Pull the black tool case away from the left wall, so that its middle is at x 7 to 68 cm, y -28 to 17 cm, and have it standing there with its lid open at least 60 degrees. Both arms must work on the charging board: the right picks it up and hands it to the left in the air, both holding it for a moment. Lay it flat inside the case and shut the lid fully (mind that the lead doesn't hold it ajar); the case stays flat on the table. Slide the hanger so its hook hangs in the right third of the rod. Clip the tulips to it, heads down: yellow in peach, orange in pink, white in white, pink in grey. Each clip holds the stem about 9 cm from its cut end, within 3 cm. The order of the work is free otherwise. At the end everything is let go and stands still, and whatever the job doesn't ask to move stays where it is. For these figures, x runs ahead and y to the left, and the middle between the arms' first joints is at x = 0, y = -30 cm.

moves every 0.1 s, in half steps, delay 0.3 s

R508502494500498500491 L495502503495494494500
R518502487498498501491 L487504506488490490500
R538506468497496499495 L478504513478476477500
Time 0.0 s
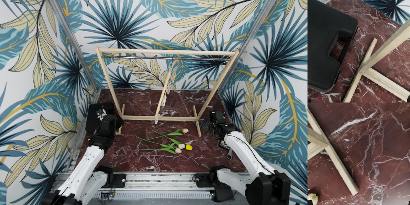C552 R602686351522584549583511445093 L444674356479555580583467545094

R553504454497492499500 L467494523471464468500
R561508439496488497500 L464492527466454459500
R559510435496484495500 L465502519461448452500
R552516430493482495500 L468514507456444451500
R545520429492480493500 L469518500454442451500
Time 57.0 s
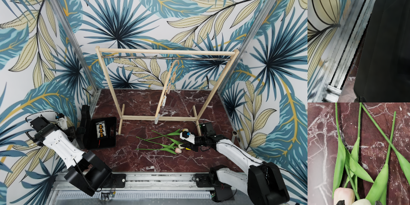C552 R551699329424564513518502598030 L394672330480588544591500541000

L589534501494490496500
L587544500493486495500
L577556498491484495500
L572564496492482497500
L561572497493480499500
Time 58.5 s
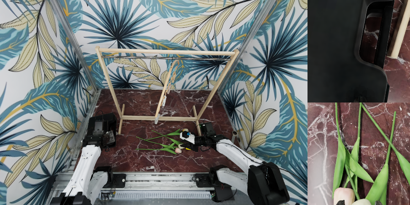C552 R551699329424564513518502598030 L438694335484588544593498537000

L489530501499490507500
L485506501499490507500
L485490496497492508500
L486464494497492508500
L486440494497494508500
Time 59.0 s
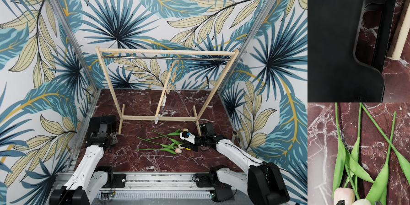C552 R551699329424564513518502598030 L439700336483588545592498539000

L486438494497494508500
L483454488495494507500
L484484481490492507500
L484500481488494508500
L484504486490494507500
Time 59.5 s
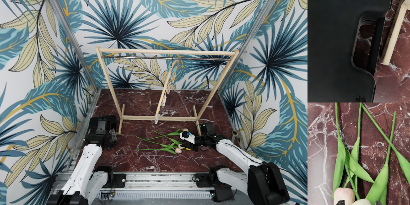C552 R551699329424564513518502598030 L440691338483586548592497539000

L484502490493494508500
L486500494495494507500
L484498495496494506500
L485498496497494508500
L485498496497494508500
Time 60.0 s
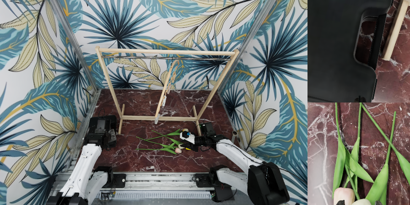C552 R551699329424564513518502598030 L440690336483588545592498539000

L485498496497494508500
L485498496497494508500
L485498496496494506500
L485498496496494506500
L485498496496494506500
L487498495496494506500
L487498495496494506500
L487500497496494506500
L487500497496494506500
L487500497496496506500
L487500497498496505500
L489500496498496505500
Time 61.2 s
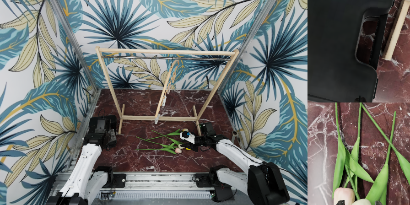C552 R551699329424564513518502598030 L439690336482588545592499540000

L489500496498496505500
L489500496498496505500
L489500496498496505500
L489500496498496505500
L489500496498496505500
L501494506504496498540
L513488518509498491540
L544468541520502472540
L574448564533508455521
L600424580542514439513
L614412587546518431500
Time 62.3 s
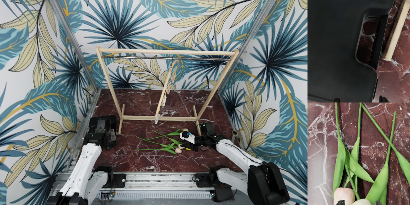C552 R551699329424564513518502598030 L440689336483587545591497541043

L623398582545522424500
L626388579544526422500
L626374570543530419500
L623364564543534419500
L620352553541540420500
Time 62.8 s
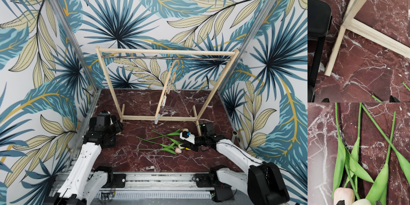C552 R551699329424564513518502598030 L456677349516575564586457529059

L617344543540546422500
L614334528539554425500
L608326516538560428500
L601318497538566432500
L594314483539570439500
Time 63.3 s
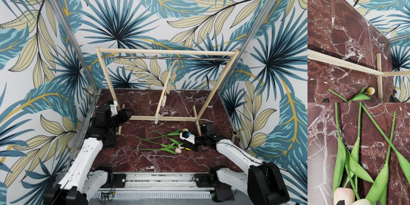C552 R551699329424564513518502598030 L476656359557543570558419503059

L585314465540574449500
L578320450541578456500
L575350450536568469500
L574382450531558478500
L566424463523538489500
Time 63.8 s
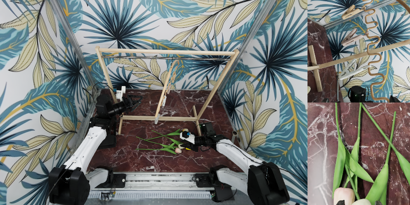C552 R551699329424564513518502598030 L494627362588503548518405473059

L555454480514522493500
L534478492508508498500
L520492504
L509498509
L504502512
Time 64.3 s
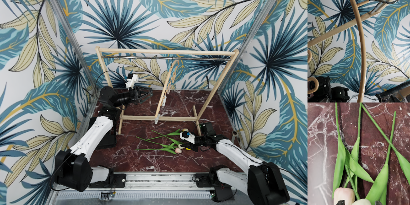C552 R551699329424564513518502598030 L507608356597487519496409458059

L504504512
L504502512
L504502512
L504502512
L504502512
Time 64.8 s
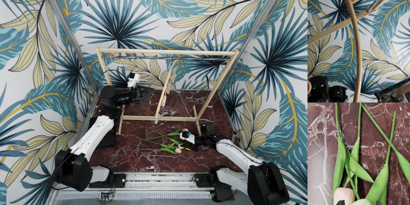C552 R551699329424564513518502598030 L509608355598487518496410457059

L503502510
L503502510
L502500504
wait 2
L506498508502498499500
L513500514500494500500
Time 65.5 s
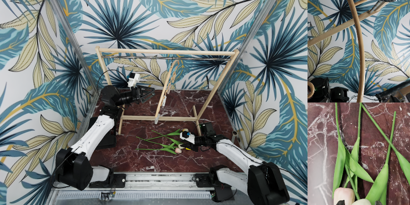C552 R551699329424564513518502598030 L509608356597487519496410457059

L529498517
L537496515
L531498514
L527498514500498500500
L523500511
L522498509
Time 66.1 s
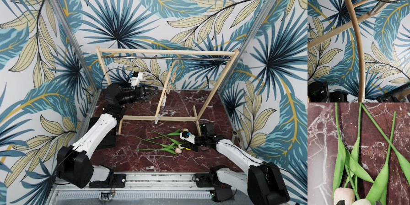C552 R551699329424564513518502598030 L514607357597486519496410457059

L521498506
L516496505
L516496505502500499500
L518498505
L518498505500502500500
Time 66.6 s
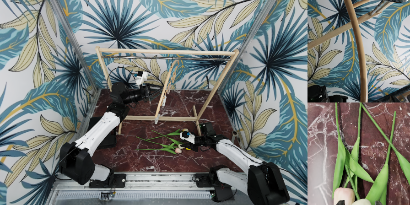C552 R551699329424564513518502598030 L519606358597487520496410457059

L513498503
L505498502
hold
hold
hold
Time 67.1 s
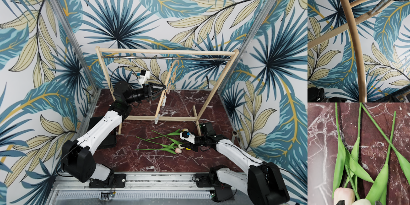C552 R551699329424564513518502598030 L522606359597486519496410457059

L501502502500500500495
L501500502500500500495
L501502502500500500490
L501502502500500500490
L501502502500500500490
L501502502500500500490
L501502502500500500490
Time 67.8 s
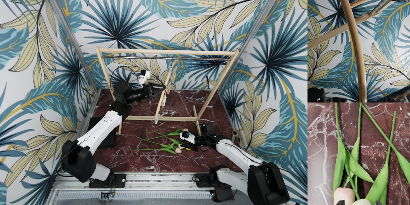C552 R551699329424564513518502598030 L522606359597486519496410457049

L500500500500500500490
L500500500502500499490
L500500500502500499490
L500500500502500499490
L500500500502500499490
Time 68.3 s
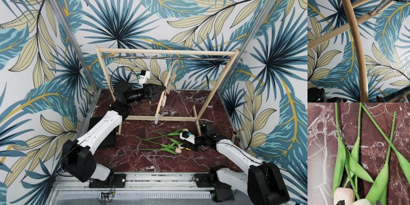C552 R551699329424564513518502598030 L522606359597486519496410457031

L500498500502500499490
L499498498502500499491
L499498498500500500493
L499500498500500500495
L499498498500500500495
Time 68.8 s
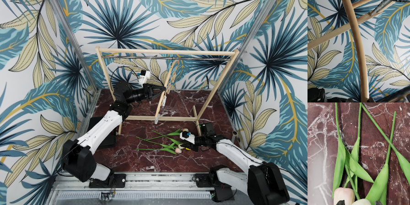C552 R551699329424564513518502598030 L522606359597486519496410457013

L499496498502500499495
L499496498502500499495
L498496496502500499505
L498496496
L499496498
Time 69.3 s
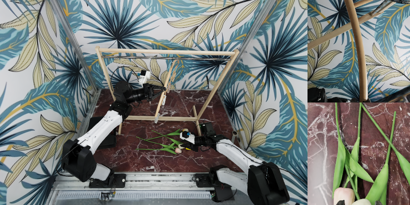C552 R551699329424564513518502598030 L522606359597487519496410457007

L498496496
L507496496502496499500
L515494495502490499500
L535492494502478499500
L550492493503468501500
L557490494503458501500
L559490498501452502500
L557492503501448502500
L555492508501446502500
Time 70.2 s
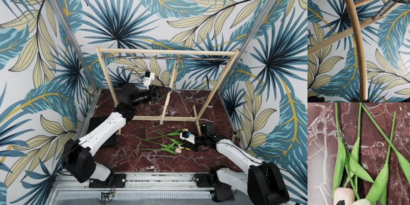C552 R551699329424564513518502598030 L530606358595486528500410456007

L555496517502446504500
L558500523502446504500
L557500525502446504500
L555500526502444504500
L553498527502444504500
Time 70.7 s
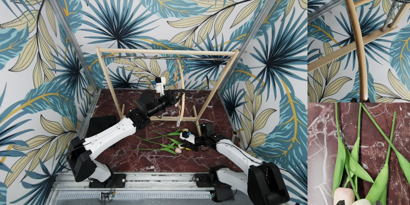C552 R551699329424564513518502598030 L545606356584487553512410458007

L550498529502444504500
L526496525502458504500
L519498524501462502500
L516496523501466502500
L525496519503468501500
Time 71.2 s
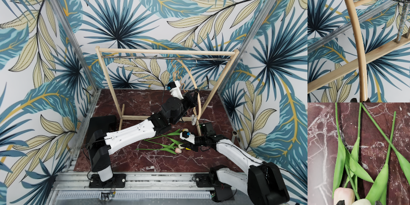C552 R551699329424564513518502598030 L561606359564487575526411463007

L517494512503476501500
L510496511503480501500
L508496512501482502500
L512494510501484502500
L515496508501486502500
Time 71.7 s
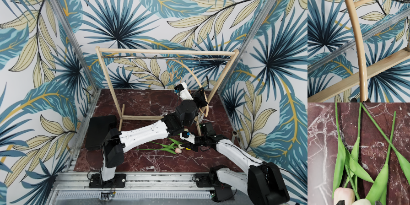C552 R551699329424564513518502598030 L566607362549487586533411468007

L512498507501488502500
L510500506501490502500
L509500505502492504500
L512500505502492504500
L511500504502494504500
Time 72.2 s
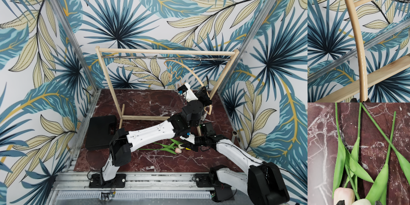C552 R551699329424564513518502598030 L569606364540487591536411471007

L507500501
hold
hold
L504500500
L504500500
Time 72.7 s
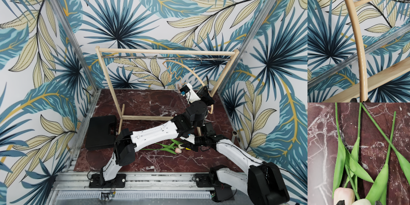C552 R551699329424564513518502598030 L570607364536487592537411473007

L504500500
L504500500
L504498500
L504500500
L504498500
L504500500
L504500500
hold
L504498498
R492504493503492496491 L504498498501502502540
R484506486505484493491 L504498498500502500540
R467506492514468482495 L504500500500502500537
R454504502521456470500 L504504500498502501514
R455496544531452458500 L502508490498502501507
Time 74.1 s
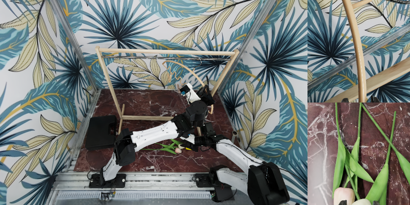C552 R551699329424564512517501599023 L570606364535486593538412472034

R465490578541454451500 L497510481
R487496600541464453500 L490516461
R506504602538472455500 L478520442
R510526575525482465500 L457508445502504508500
R503542552514488475500 L439486458507506510500
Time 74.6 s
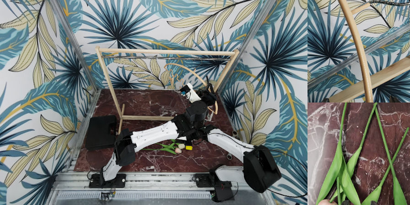C552 R541697335436576504489485598021 L571607363536486592538412472059

R495548527507492483500 L421480503517512525500
R487542520506494490500 L419488535522520540500
R484522517507496496500 L416510561526526557500
R486510513506496499500 L420528568527532569500
R493506508 L423548556526542576500
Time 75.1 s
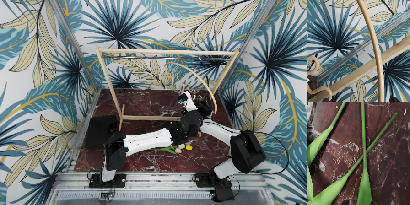C552 R541703347449586508477477595021 L565613356542490590548418468059

R494506505 L424560544526548581500
R495506503 L414572533525552579500
R495508503 L405578524525556579500
R496508502 L414580511524554571500
R496508502 L429578501519554562500
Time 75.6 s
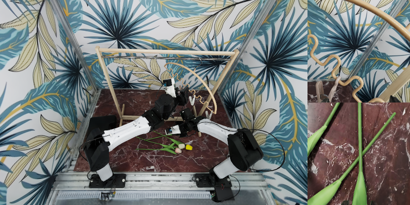C552 R540704349450586510476475594021 L545618374557497582570450450059

R496508502 L476564487513546545500
R496508502 L509550482508538530500
R496508502 L530534479503526516500
R496508502 L532528489500516509500
R496508502 L523516493500510504500
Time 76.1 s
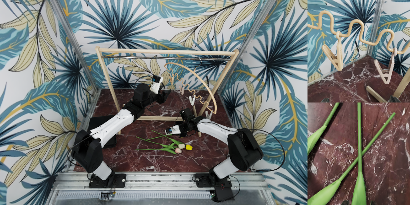C552 R540704349450586510476475594021 L527630383572513568569484429059

R496506502 L513502494
R496502502 L504494494
R496498502 L502492495
L502494495
L502494495
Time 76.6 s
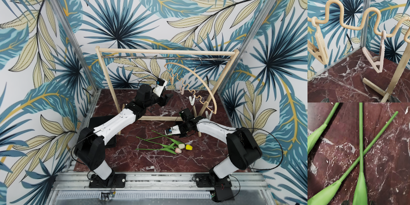C552 R540705349450586509475475594021 L531635381577517562564490424059

L502494495
L500494496
L502494495
L500494496
L501494497
L501494497
L501494497
L501494497
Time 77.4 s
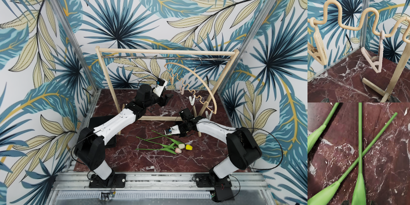C552 R540705349450586510474475593021 L532635381577517561563490423059

R493504508504502503500 L501494497
R485508519507504505500 L499494498
R476530519506504504500 L499494498
R473550513 L499494498
R477560503497504499500 L499496498
R483558497495504498500 L497496499
R490540498496506500500 L497496499
R494532496497506499500 L497494499
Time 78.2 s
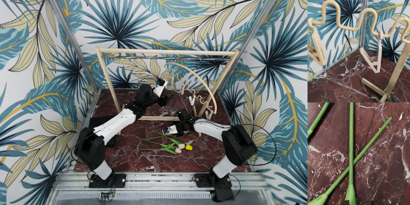C552 R535709352449585512474471592021 L532635381578517561563490423059

R496530493496504500500 L497494499
R500528491495504498500 L497496499
R504524489495504498500 L497496499
R505516491495504498500 L497496499
R506514490496504500500 L497496499
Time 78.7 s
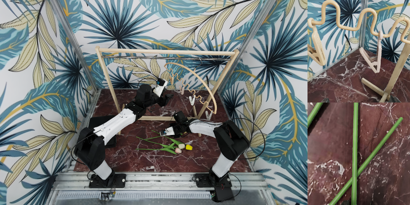C552 R532715352449585511474472592021 L532635381578517561563490423059

R506514490495504498495 L497496499
R506514490495504498495 L497494499
R508514489495504498491 L497496499
R508512489495504498492 L497496499
R508512489495504498494 L497496499
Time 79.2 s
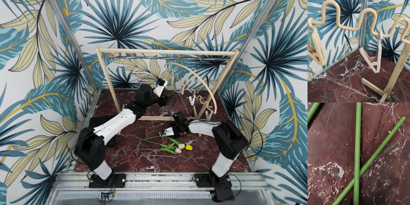C552 R532716352449585511474472592017 L532635381578517561563490423059

R508512489495504498495 L497496499
R508512489495504498495 L497496499
R508512489495504498495 L497496499
R509512487495504498505 L499496498
R510512484494502496500 L499496498
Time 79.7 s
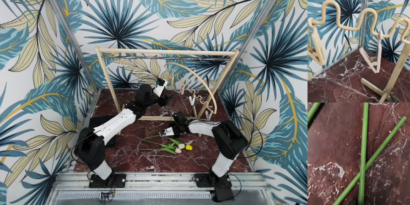C552 R532716352449585511474472592008 L532635381578517560563489423059

R510504484494502496500 L499496498
R511496486494502496500 L497496499
R509490487494502496500 L497496499
R508486489 L498496501
R506486490 L499496498
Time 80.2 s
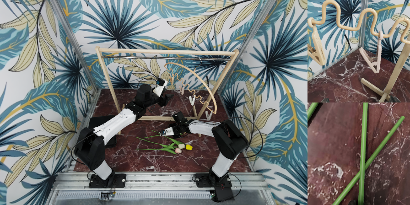C552 R532716353449585512475472593008 L532635381578517560563489423059

R505486493 L499496498
R504486494 L499496498
R505486496 L499496498
R503486496 L499496498
R503486496 L498496501
R503486496 L498496501
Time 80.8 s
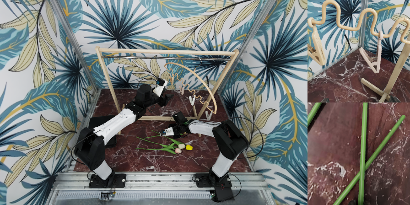C552 R532716352449586511476473593008 L532635381578517560563489423059

R503486496
R503486496 L499496498
R501486497
R500488500
R496488506 L498496501
R495488509506500504500 L498496501
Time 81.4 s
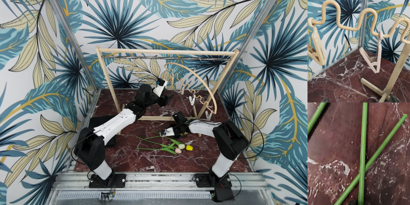C552 R533716351451587509475476594008 L532635381578517560563489423059

R494488510506500504500
R494488510506500504500
R494490510506498504500
R498484510504498505500
R502478513504498505500
R512460516506498504500
R519446520507498505500
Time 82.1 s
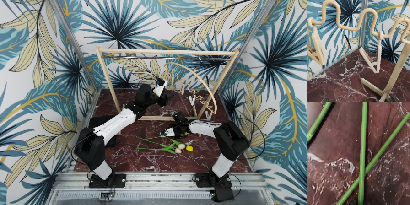C552 R534716350452587508475477594008 L532635381578517560563489423059

R524428522507498505500
R525422519505498506500
R515416513503498505500
R507414505503500505500
R497422513504514507500
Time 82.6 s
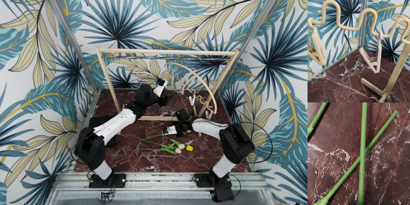C552 R537709351452587510476476594008 L532635381578517560563489423059

R492432520505528511500
R485450534506548517500
R480460545508564521500
R476462556513572527500
R479462562515578531500
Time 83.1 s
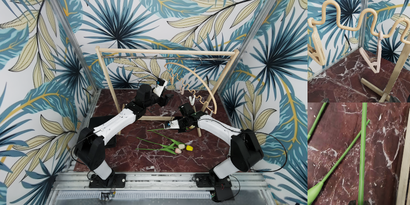C552 R538694354451586516485473595008 L532635381578517560563489423059

R482460567516580537500
R483452571519582542500
R484450568521580548500
R488446566521580552500
R489442563523578556500
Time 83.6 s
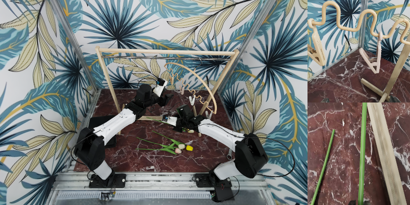C552 R535690360453580538527471592008 L532634381578517561562489423059

R491438563525578559500
R495436558526576561500
R498434555526574565500
R502434550526572567500
R505434547528570571500
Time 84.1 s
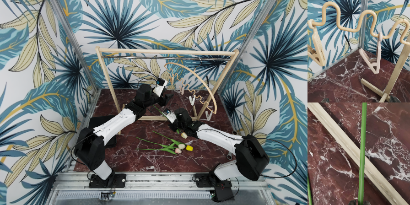C552 R534687367459567562569478569008 L532634381578517561562489423059

R510434542529568573500
R515438539527566574500
R520442537528564575500
R524446535526564576500
R530452530526562576500
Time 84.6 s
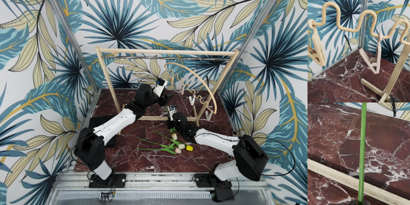C552 R534681372470548582594500535008 L532634381578517561562489423059

R533454526526560576500
R536452523526554572500
R536450518526550567500
R528442515523538551500
R521436512519528538500
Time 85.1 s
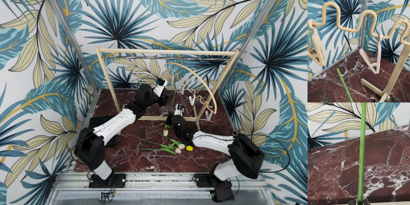C552 R538675375485531594594535503008 L532634381578517561562489423059

R514438511514518524500
R507432510513512518500
R505442506512510514500
R504458505510508511500
R504472505508506507500
